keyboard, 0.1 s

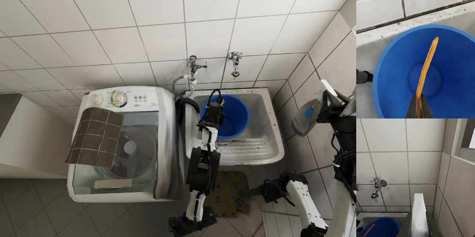R 439 488 310, 2 0 100, 100 0 -2, 18. L 137 865 459, 30 67 68, 92 -2 -39, 4. Camera 1217, -9 89 45, 100 10 0

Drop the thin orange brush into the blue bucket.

R> x17 L> d2 f2 w1 x4
